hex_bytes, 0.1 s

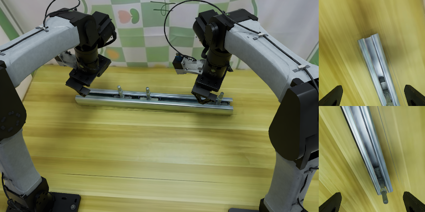R 129 566 392, -4 100 4, 41 -2 91, 92. L -235 577 429, -22 97 8, 41 2 91, 92. Camera 695, -2 86 51, 100 3 0

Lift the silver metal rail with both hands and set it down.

80281D86D80B7F678C0007E580D84F8277EF788000
